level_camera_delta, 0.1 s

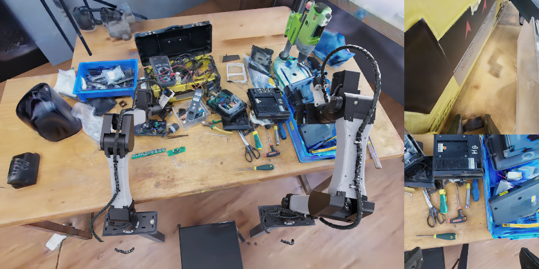R 356 679 437, -3 88 47, 100 1 4, 93. L -167 975 693, 63 54 55, 64 4 -77, 24. Camera 989, -1 88 48, 100 1 0

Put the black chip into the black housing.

R500500500 L500500500500500500495
